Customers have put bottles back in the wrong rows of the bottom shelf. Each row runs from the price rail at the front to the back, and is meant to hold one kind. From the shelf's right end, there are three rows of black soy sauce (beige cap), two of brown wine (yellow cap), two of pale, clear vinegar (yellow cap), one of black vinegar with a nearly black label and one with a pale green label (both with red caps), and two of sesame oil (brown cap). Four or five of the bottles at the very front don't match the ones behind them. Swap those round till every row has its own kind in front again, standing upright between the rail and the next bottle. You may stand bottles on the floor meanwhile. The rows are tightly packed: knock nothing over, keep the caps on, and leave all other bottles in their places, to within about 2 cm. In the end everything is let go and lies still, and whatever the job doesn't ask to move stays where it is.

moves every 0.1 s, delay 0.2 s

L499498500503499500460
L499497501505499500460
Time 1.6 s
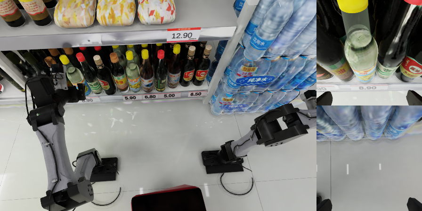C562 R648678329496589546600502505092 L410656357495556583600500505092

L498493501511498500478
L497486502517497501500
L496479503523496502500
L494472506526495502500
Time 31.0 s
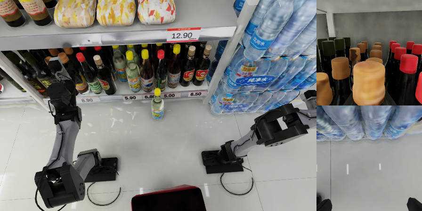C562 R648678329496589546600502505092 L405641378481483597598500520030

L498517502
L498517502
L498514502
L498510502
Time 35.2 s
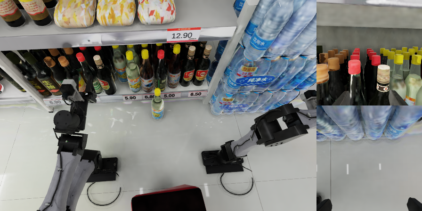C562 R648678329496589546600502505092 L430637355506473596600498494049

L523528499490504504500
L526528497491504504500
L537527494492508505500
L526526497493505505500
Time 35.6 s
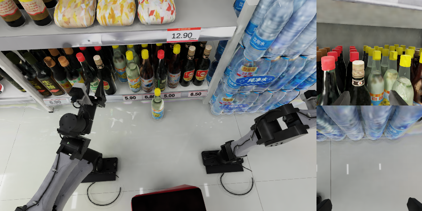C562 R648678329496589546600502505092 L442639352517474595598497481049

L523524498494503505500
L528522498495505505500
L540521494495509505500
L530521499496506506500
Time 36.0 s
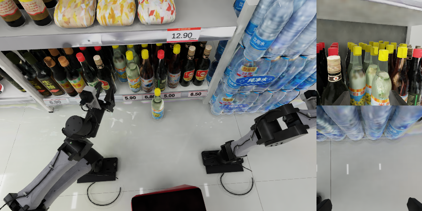C562 R648678329496589546600502505092 L452641349528476593595497470049

L529520499496505506500
L532519497497506505500
L542518493497510505500
L533518496498507505500
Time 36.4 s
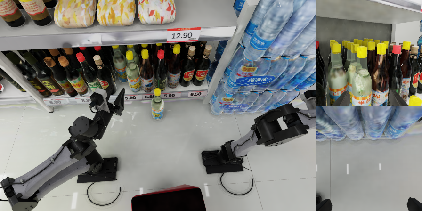C562 R648678329496589546600502505092 L463642346539477589591497459049

L530521496498506504500
L531524494499507503500
L538528491499510504500
L532536494499508504500
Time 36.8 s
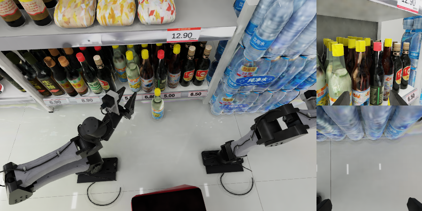C562 R648678329496589546600502505092 L474644343549478585586497450049

L522536496499505503500
L514534496500504502500
L510527496500503501500
L508521496501503501500
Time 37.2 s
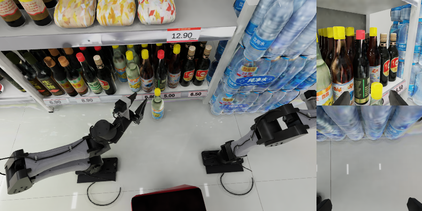C562 R648678329496589546600502505092 L484653342556481581582499443049

L506519497
L504520497
L503521498499501503500
L503521498499501504500
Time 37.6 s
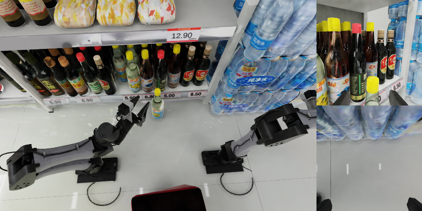C562 R648678329496589546600502505092 L486658342557479580581498442049

L503521498499501504500
L504524498499501505500
L504523498498501505500
L503519498499501505500
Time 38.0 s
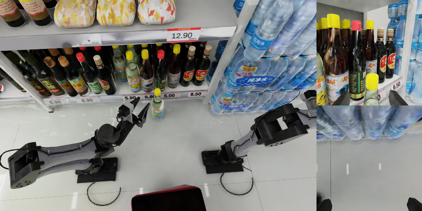C562 R648678329496589546600502505092 L486660341557478579581498441049

L502515499499501504500
L502516499499501505500
L503517499498501506500
L502518500498501506500
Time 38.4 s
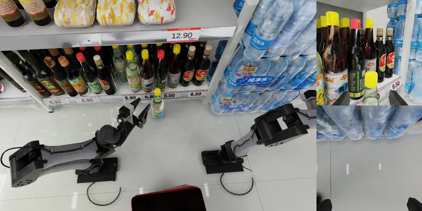C562 R648678329496589546600502505092 L486661341557477579581497441049

L503516500498500506500
L503513500498500505500
L502508500499500504500
L501505500
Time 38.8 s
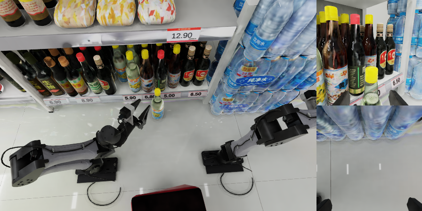C562 R648678329496589546600502505092 L486664341558480579581499441049

L501505500
L500503500
hold
hold
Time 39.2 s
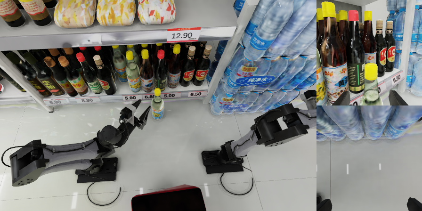C562 R648678329496589546600502505092 L487665341558482579581500441049

hold
L499498499
L499497499
L499497499
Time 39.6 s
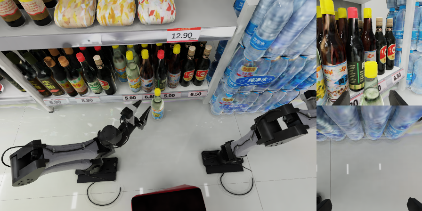C562 R648678329496589546600502505092 L487666341558483579581501441050

L499497500
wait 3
L504502505
L509505511
L516510519
L521510525
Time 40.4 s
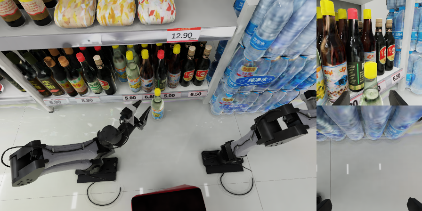C562 R648678329496589546600502505092 L487666341558483579581501441050

L523500527503502493500
L523485525505503489500
L518475518506503486500
L516476514505503487500
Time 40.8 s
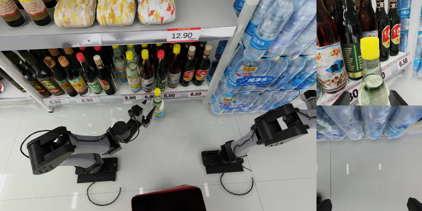C562 R648678329496589546600502505092 L493679349558493581582507443050

L514480513504503489500
L514486515503502491500
L512488513503502492500
L510489511502502492500
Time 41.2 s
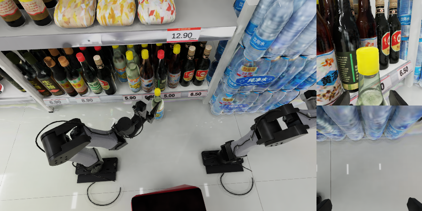C562 R648678329496589546600502505092 L497677354558488580581505442050

L509488510502502492500
L509488511502502492500
L509490511502502493500
L508492511502501494500
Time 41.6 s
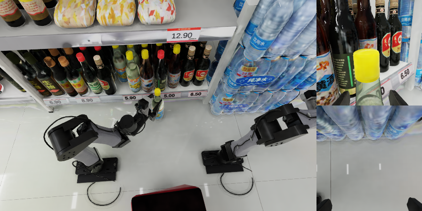C562 R648678329496589546600502505092 L499677356559487580581504441050

L507491509502501494500
L506490507502501494500
L504489506502502494500
L503490505501501494500
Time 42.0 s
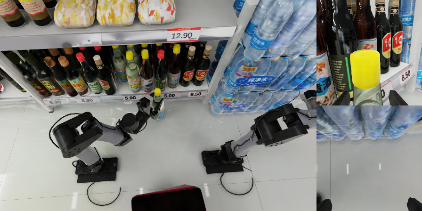C562 R648678329496589546600502505092 L501678358559486580581504441050

L503490505501501494500
L504491505501501494500
L503492504501501495500
L501496502501501497500
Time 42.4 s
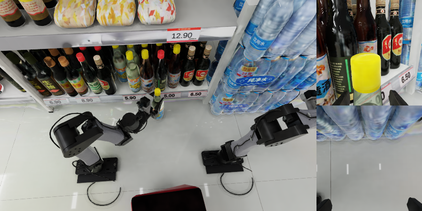C562 R648678329496589546600502505092 L501677359559485580581503441050

L500497500
hold
hold
hold
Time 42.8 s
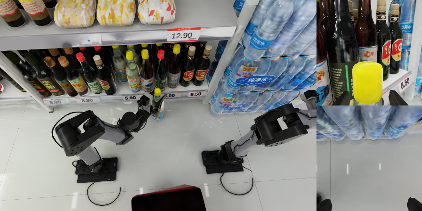C562 R648678329496589546600502505092 L502675359559482579580501440050

hold
hold
L500501501499500500460
L499501501499500500460
L500501501499500501469
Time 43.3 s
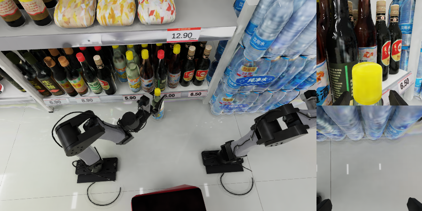C562 R648678329496589546600502505092 L502675359559481579580500440041

L500502500500500501469
L500501500500500501469
hold
L500494500
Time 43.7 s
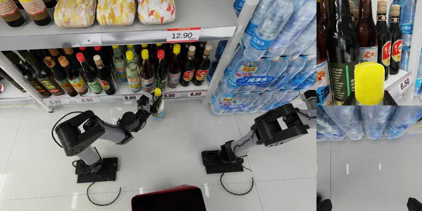C562 R648678329496589546600502505092 L501675360559482579580500440031

L500486500
L500473500
L498460500
L497461499
L497462499504499495490
L497461498507500491490
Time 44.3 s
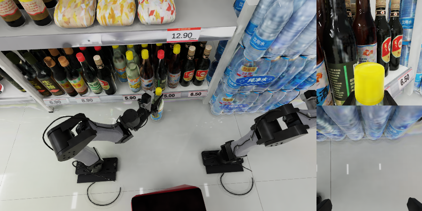C562 R648678329496589546600502505092 L502675360560490579580502440031

L497461498508500490490
L496461497508500490490
L496461497508500490490
L496462498508500490490
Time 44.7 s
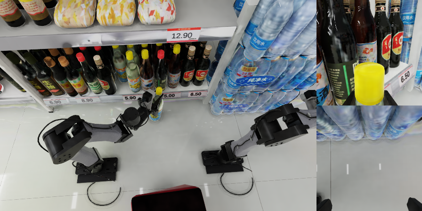C562 R648678329496589546600502505092 L502675360560493580580503440031

L497463498508499489490
L497463498508499489490
L498463498508500489490
L498465498508500489490
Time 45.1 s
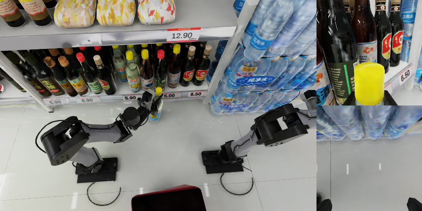C562 R648678329496589546600502505092 L502674360560494580580504440031

L498472499507500491490
L498481499505499493490
L498487499504499495490
L499490499503500496490
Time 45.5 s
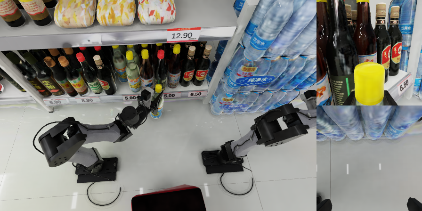C562 R648678329496589546600502505092 L502668360560488579580502440031

L499493499502500497490
L500496499
L500497499
L499497499
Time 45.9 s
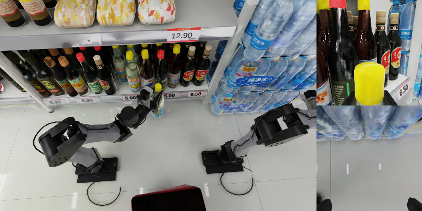C562 R648678329496589546600502505092 L502666360559485579580501440031

L499497500
L499497500
L499497500
L499497500
L499497500
L500497499
L500497499
L499497500
L499497500
L499497500
L494489499501498498490
L487481499502496498490
L476464497502492499490
L466450496501489499490
L459441496501487500490
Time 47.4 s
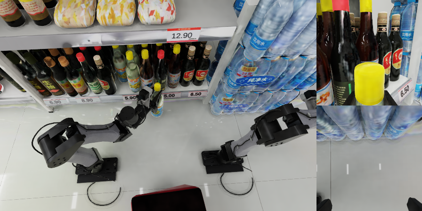C562 R648678329496589546600502505092 L500664360558484580581500441031

L457440498500485501490
L458448500497484504490
L458458502494484508490
L459479505493485510490
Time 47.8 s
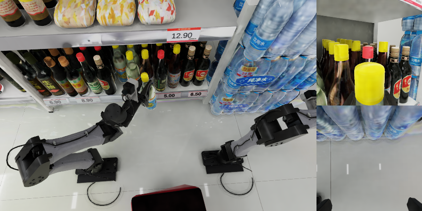C562 R648678329496589546600502505092 L487640357546474585587496452031

L459495506492486511490
L461506507492488511490
L477513506492492511490
L477514509493494509490
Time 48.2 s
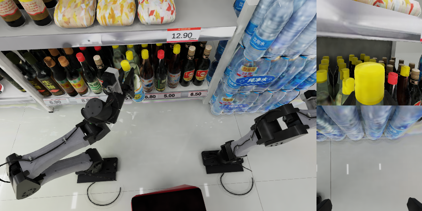C562 R648678329496589546600502505092 L472625356531473591594495467031

L473514512495495507490
L469512514496495505490
L479513521496497503490
L495518528496501503490
